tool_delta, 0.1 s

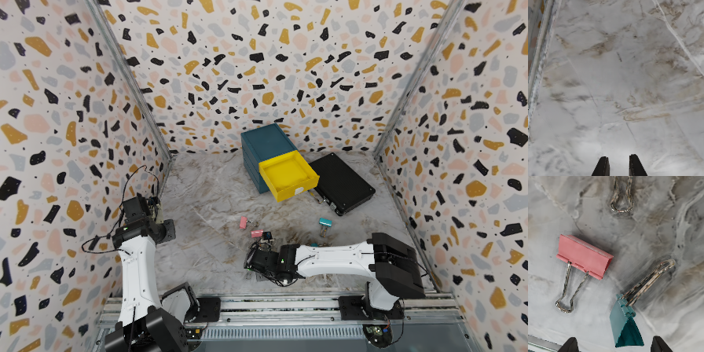R 2 805 241, -23 93 28, 97 18 19, 46. L -349 714 335, -12 89 44, 96 0 27, 12. Camera 877, 0 77 64, 100 1 0

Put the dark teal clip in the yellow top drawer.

R497512522496502496499 L500500500500500500499
